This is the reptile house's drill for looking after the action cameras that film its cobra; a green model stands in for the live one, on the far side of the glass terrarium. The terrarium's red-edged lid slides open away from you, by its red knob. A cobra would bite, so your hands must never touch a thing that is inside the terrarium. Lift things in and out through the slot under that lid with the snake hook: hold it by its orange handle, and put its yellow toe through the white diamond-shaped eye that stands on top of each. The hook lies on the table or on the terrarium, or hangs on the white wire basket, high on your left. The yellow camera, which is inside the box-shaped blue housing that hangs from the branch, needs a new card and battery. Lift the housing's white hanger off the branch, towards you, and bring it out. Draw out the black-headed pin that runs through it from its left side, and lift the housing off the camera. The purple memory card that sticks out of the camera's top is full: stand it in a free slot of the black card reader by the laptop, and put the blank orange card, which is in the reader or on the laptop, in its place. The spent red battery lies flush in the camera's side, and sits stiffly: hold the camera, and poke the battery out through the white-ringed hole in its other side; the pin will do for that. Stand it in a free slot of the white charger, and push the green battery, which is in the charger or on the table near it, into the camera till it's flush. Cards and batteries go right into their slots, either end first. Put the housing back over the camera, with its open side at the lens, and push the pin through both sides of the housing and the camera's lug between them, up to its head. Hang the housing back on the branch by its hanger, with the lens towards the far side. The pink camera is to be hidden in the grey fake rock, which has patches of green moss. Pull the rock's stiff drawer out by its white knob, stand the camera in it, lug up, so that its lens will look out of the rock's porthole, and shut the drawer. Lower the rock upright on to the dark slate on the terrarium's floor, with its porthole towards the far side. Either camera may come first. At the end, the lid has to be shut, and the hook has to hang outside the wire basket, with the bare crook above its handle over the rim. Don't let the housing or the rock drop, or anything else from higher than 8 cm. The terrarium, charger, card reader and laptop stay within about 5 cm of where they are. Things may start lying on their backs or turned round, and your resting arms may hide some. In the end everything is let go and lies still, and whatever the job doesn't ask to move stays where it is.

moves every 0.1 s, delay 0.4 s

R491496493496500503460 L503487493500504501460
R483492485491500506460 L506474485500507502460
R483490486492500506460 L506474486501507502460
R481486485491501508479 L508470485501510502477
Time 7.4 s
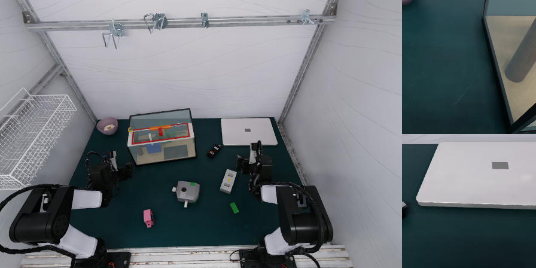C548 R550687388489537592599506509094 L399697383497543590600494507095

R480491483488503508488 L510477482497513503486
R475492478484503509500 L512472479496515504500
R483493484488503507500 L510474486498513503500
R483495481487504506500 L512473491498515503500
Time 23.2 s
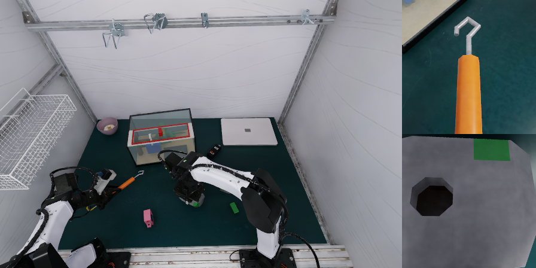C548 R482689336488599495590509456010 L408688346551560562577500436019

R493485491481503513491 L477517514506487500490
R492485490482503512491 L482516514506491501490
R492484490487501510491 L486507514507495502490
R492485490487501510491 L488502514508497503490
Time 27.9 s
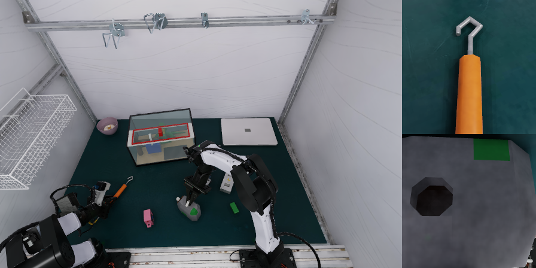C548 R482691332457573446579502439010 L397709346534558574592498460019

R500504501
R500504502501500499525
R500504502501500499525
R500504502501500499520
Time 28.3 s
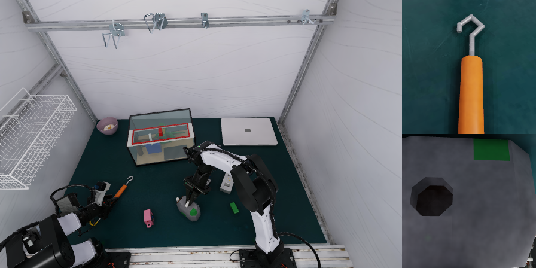C548 R482691332457572446579502439010 L397709346534558574592498460032

R500504502
R500504502
R500503502
R506495508 L499487497
R511486513 L497475493
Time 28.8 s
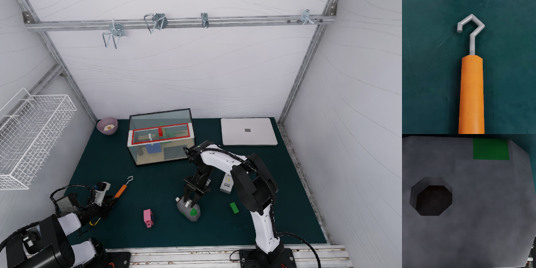C548 R482692332457572446579502439033 L397709346534558575592498460032

R514479515503497500500 L499463493499500499500
R516474517506495500500 L504459494497501498500
R515478508511490501500 L518467500490501497500
R513483499514486501500 L528477506484499497500
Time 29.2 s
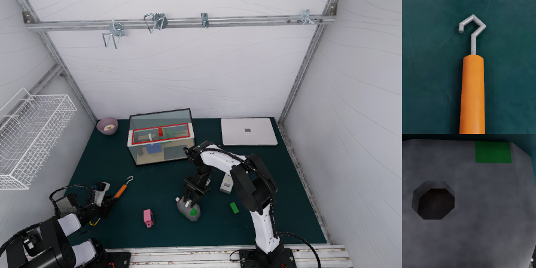C548 R482692333456572446579502439033 L396709346533557575592498461032

R512486494518483502500 L532484513481496499514
R511482494521482503500 L524485517481490501514
R510481492523481504500 L517484520483485504508
R509484493524481505500 L514483523485483505500
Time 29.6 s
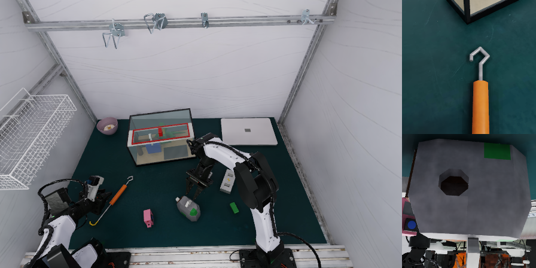C548 R485687338457574448581507442033 L397694347531556577592503460032

R509488496525481505500 L513483524488482506500
R507491499525481505500 L512482525490481507500
R506491500526481506500 L512480526493481508500
R505492501526481506500 L513478527495481508500
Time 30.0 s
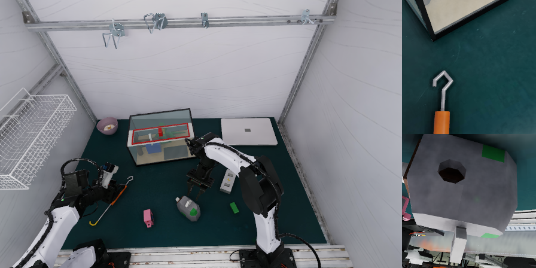C548 R487683336462580454588517457033 L409687353532567567591498458046

R505492501527481506500 L513477527498480508500
R504492503528481506500 L514477527500480508500
R503493503528481506500 L515476527502481507500
R503493504528481506500 L515475528504481506500
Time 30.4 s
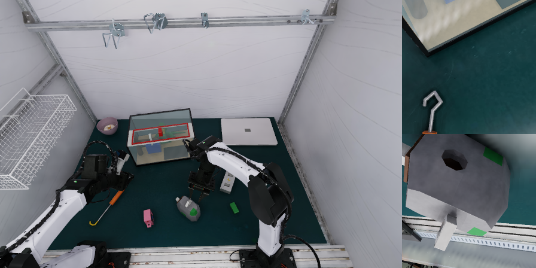C548 R489682333466586463593527476033 L418682360522575563594500467046

R502493505528482507500 L515474529507481505500
R502493506528482507500 L516474529508481505500
R501493507528483507500 L517473529510482504500
R500493507529483507500 L518472530511482503500
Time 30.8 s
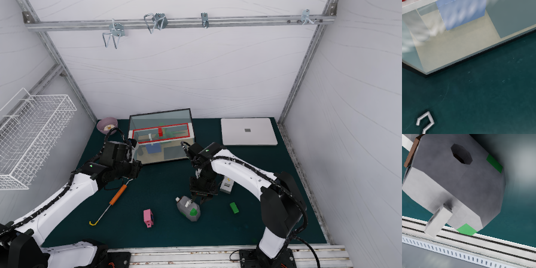C548 R490681330467591475594534500033 L427675368511576564597505478046

R499494507529483507500 L518472529513483501500
R498493508530483507500 L518471530514483500500
R497493509530484507540 L518471530515484498500
R497493510530484508540 L520469531517484497500
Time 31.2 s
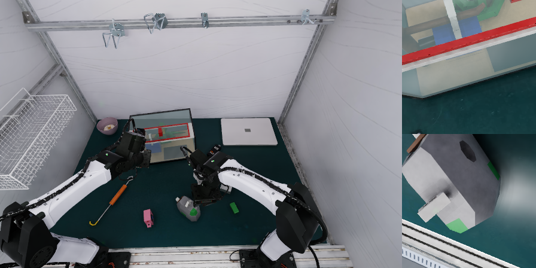C548 R492682327467593487591535522033 L436668377501571570599508490046

R497493510529485508535 L520469530518485495500
R496492511528487508515 L518471527517487495500
R493490512525489508508 L514475523515488495500
R493491512526489508500 L507480517512491497500
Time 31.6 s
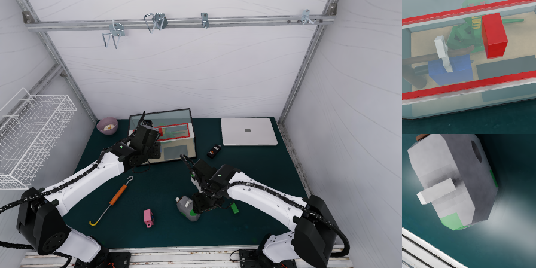C548 R494683324465594501584532544062 L444662385494564576600507502046

R493493511528489508500 L503485512508493499500
R494495509528489508500 L500488508506495500500
R493492510526491509500 L500490507505495501500
R491489513524493509500 L500492506504496501500
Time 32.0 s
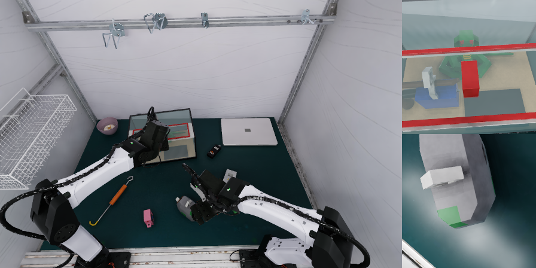C548 R495685322460591512575525561087 L450656391491555583599501511046

R490487514521495509500 L501492506504496501500
R490487513520495508500 L501492506504496501500
R491488512519495508500 L501492506504496501500
R492488510519495508500 L501493505504497501500
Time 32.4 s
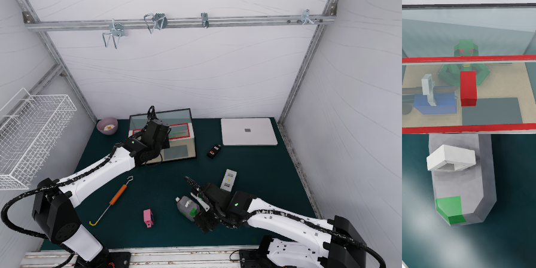C548 R497689320456587522567515573087 L450655392489553584599500513046

R491486511516497508500 L501493505504497501500
R490483512513499508500 L501493505504497501500
R489481513510500508500 L501494505503497501500
R490482511509501507500 L501494505503497501500
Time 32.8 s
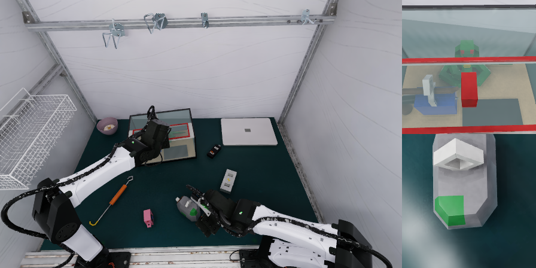C548 R497691320453583529562508578087 L450655392489553584599499513046

R492483510508501507500 L501494505503497501500
R492484509507501507500 L501494505503497501500
R492484509507501507500 L501494505503497501500
R492484509507501506500 L501494505503497501500
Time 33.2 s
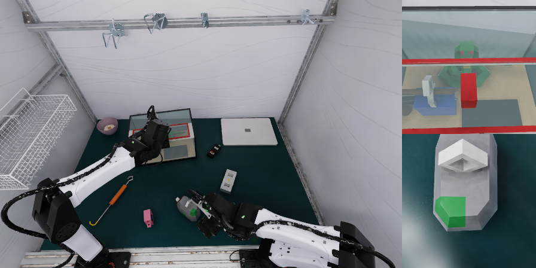C548 R497691320451581533559503581087 L450655392489552584599499513046

R492484509507501506500 L501495504503497501500
R492484509507501506500 L500496502502498501500
R492484509507501506500 L500497501
R492484509507501506500 L500497501
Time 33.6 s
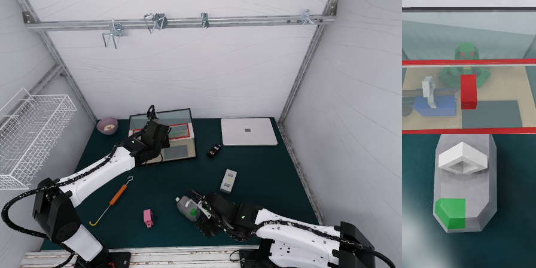C548 R496691320450580533559503581087 L450654393489552585599499514046

R493485508506501506500 L500498501
R494488506505501505500
R496493504503500503500
R498496502
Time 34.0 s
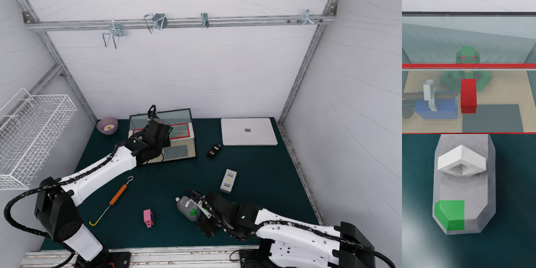C548 R496690320450579534559502581087 L450654393487551585599500515046

R499497501
R499498501
R499498501
R499498501
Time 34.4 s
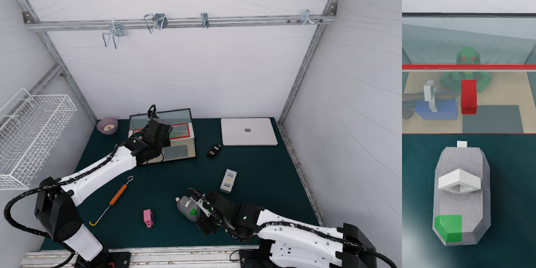C548 R495688322447576538559501581087 L450653393487551585599500516046

R499498501
R499498501
R499498501
hold
R493507505 L499507508
R486516509 L498513515
R481525512 L497519522
R482527512 L496520523500500500500
R485517510 L496515518
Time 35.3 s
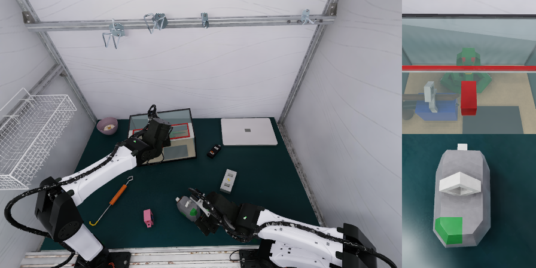C548 R494687322446575538559501581087 L450653394486550586599500516046

R485510510501500504500 L498512515
R486509509501500503500 L499510514
R489513508 L498511514
R494511505 L498510510
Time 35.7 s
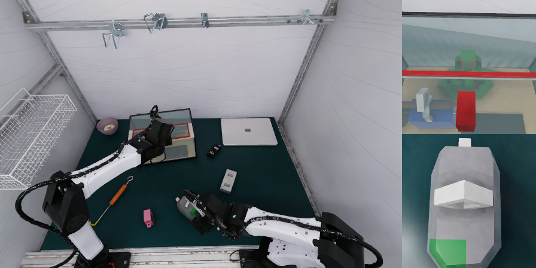C548 R490695324448577537559500581087 L450658399484550585598500518046

R495509505 L499507509
R496508505 L500504508
R496511505 L500505509
R497512504 L499506510
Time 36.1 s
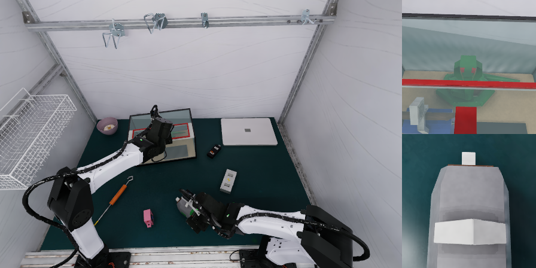C548 R486698327447576538559500581087 L449661403484549586598499519046

R497512504 L499506510
R497510503 L499505509
R499509502 L499503506
R501507501 L499502504
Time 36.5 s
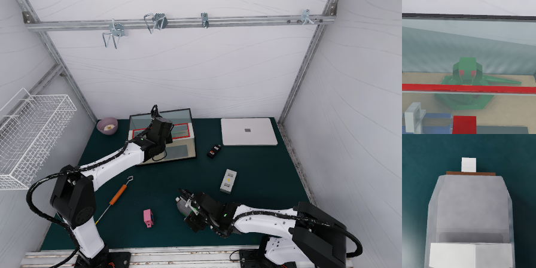C548 R484699328446575539559500581087 L449663405484549586598499518046

R501506500 L500501502
R502506500 L500502502
R503507499 L499502502
R503507499 L499502502
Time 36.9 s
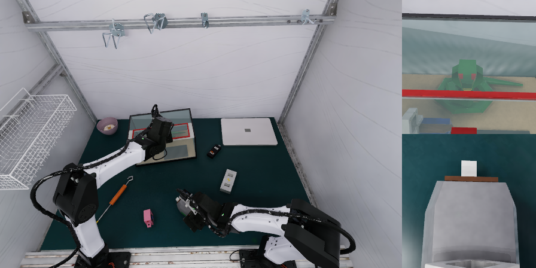C548 R483701329446574539559500581087 L449664407485549586598499518046

R503507499 L499502502
R503507499 L499502502
R503507499 L499502502
R503507499 L499502501
R502505499
R501502499
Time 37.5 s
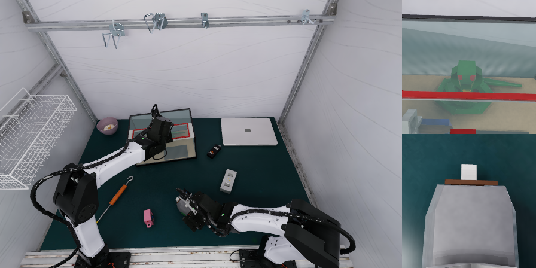C548 R483701329445574539559500581087 L449664408485549586598499518046

hold
hold
hold
L500501500500500500494
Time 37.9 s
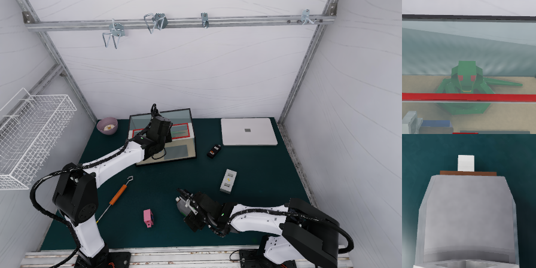C548 R484702329447575539559501581087 L449664408486550586599499517046

L500501500500500501494
L500501500500500501488
L500501499500500501488
L500501499500500500488
L500501499500500500488
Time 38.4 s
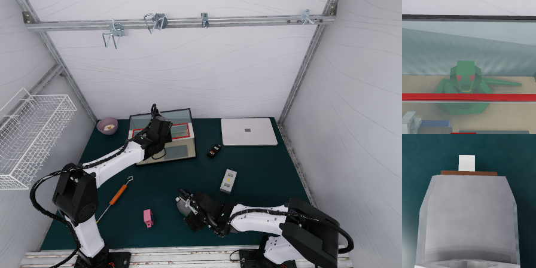C548 R484702329447575538559501581087 L449664408487550586599499516042

L500502499500500500488
L501502499500500500488
L502502498500500500490
L502502498500500500491
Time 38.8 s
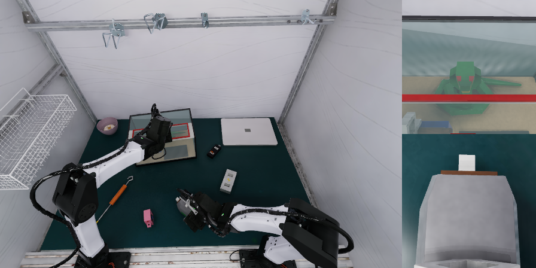C548 R484702329446575538559501581087 L449664408486549586599499516025

L502502499500500500494
L502502499500500500494
L500502508500500500504
L499502518
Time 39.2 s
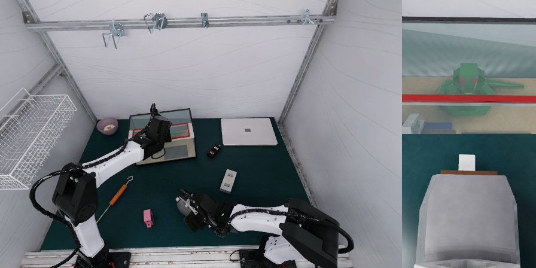C548 R484702329447575538559501581087 L448664409486549586599499517017

L499501527
L499501531
L499502530
L499502529
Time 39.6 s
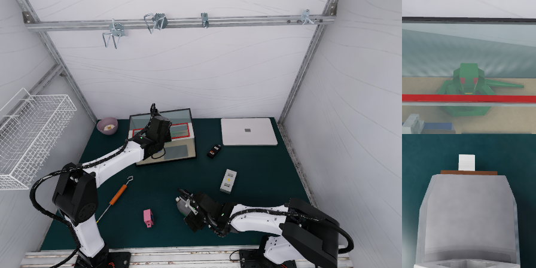C548 R484702329447575538559501581087 L448664409486549586599499517017

L501502519
L501503517
L502503515
L502503517
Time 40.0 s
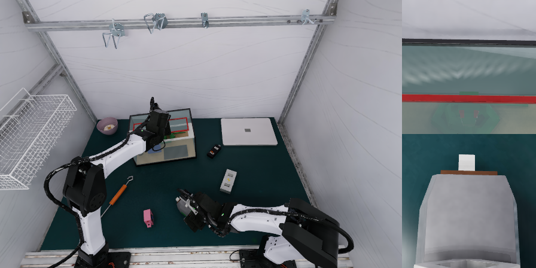C548 R484702329447575538559501581087 L446664420485549586599499517017

L502503512
L503503509
L503503508
L503503509
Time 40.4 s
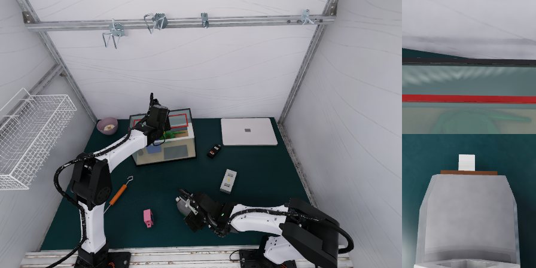C548 R484702329447575538559501581087 L445664426485548586598499517017

L503504508
L503504508
L503504508
L504504506
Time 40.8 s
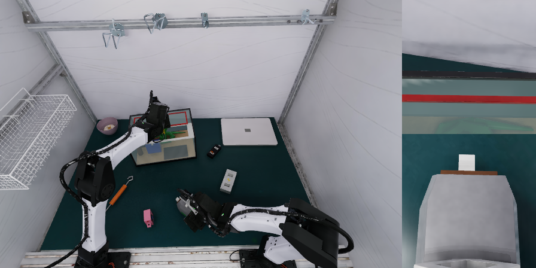C548 R484702329447575538559501581087 L444664430485548586598499517017

L504504503
L504504502
L505504502
L504504502
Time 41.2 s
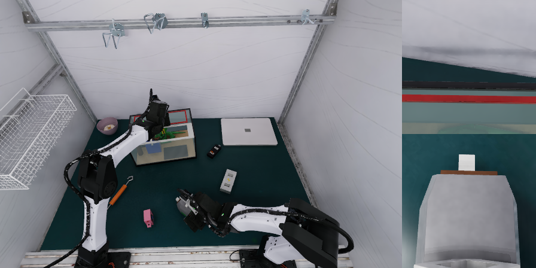C548 R484702329447575538559501581087 L444664433485549586598499517017

L504504502
L505504502
L504504502
L504504502
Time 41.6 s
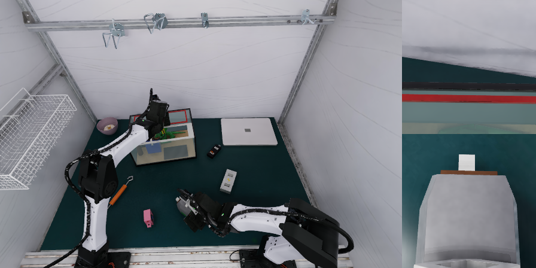C548 R484702329447575538559501581087 L444664433485549586598500517017

L505504502
L505504502
L504504502
L504504502
L505504502
L502502501500501500490
L500500500
R500500500500500500460 L500500500500500500520
R500500500500500500460 L500500500500500500520
R500500500500500500460 L500500500500500500515
R499500500500500500460
R499500500500500500460
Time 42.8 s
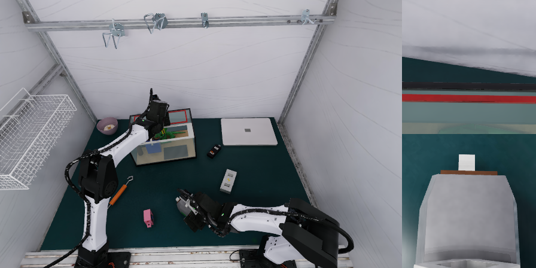C548 R484702329447575538559501581078 L444664433485549586598500517019

R500500500500500500460
L503492489
L506483477499501500500
L508476466497501498500
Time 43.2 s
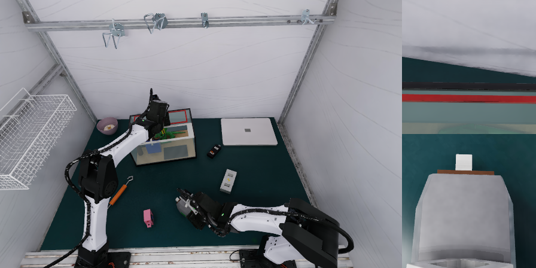C548 R484702329447575538559501581058 L444664433485549586598500517036

L508466456496501496500
L508464460497501495500
L507471457492501491500
L505483455485502488500
L506493455482501487500
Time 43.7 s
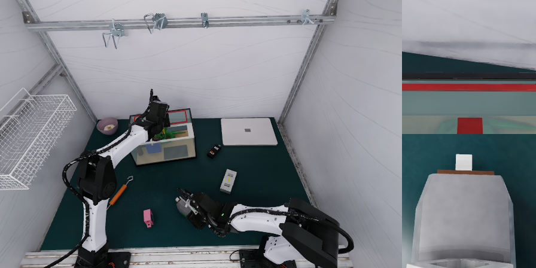C548 R484702329447575538559501581058 L445662429486551585599500516036

L506493456483501487500
L507494453482500486507
L508496449480500485507
L510497446478499484500
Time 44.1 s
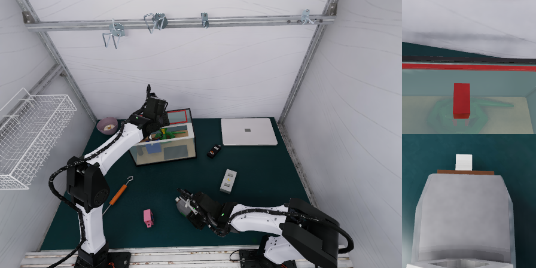C548 R484702329447575538559501581058 L447654419492557582599493515036

L510500444477498483500
L509503443476496484500
L509505442475495484500
L508506442474494485500
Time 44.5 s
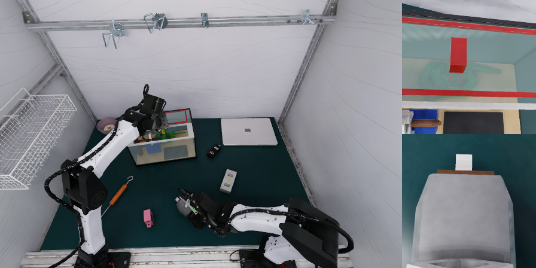C548 R484702329447575538559501581058 L449655409500571571597484517042

L508507442474493486500
L508507443475492487500
L508508443475491487500
L507511443474490488500
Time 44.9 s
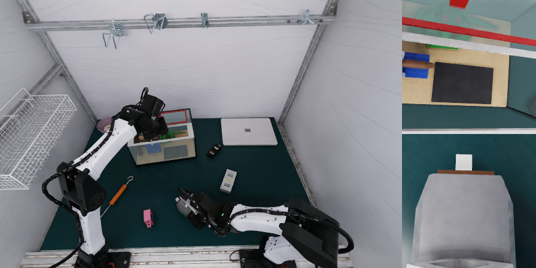C548 R484702329447575538559501581058 L452658397509584554593474524042

L506515442473489490500
L506519443472489491500
L506520444472488492500
L505520444472488493500
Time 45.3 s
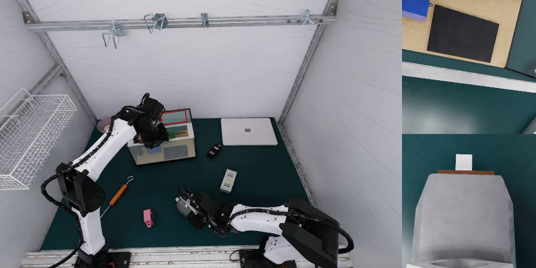C548 R484702329447575538559501581058 L455661387517591538588469535042

L505519445472487494500
L506520446472487494500
L506521446472486495500
L505521451475487496500
